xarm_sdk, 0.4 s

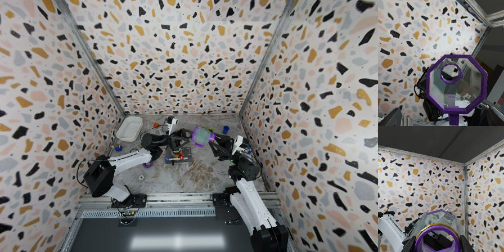R 157 -160 451, 31 77 56, 93 -38 0, 45. L 193 -63 415, -15 -91 39, -77 35 53, 92. Camera -138 -48 898, 64 -2 -77, -1 -100 1
right.set_servo_cartesian([156.6, -159.6, 451.3, 0.5, -56.0, -112.4])
right.set_gripper_position(406)
left.set_servo_cartesian([193.3, -62.7, 414.5, 53.2, -49.0, 20.3])
left.set_gripper_position(835)

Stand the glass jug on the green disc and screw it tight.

right.set_servo_cartesian([158.6, -159.7, 449.1, -0.3, -56.5, -112.1])
right.set_gripper_position(0)
left.set_servo_cartesian([183.2, -61.4, 426.5, 50.9, -50.9, 22.1])
left.set_gripper_position(846)
